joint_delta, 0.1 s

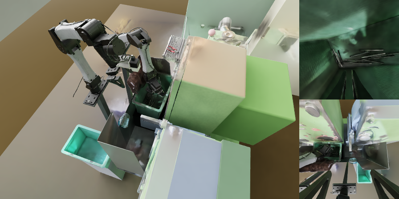R joints -14 77 99 -84 -5 -13, 276 -261 605, 47 -1 -88, -1 -100 1, 92. L joints -35 145 74 -19 -14 -15, 329 30 121, 15 20 -97, -34 -91 -24, 14. Camera 534 -695 1200, -17 50 -85, 95 31 -1

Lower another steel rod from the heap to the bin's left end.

L481422516424526619540
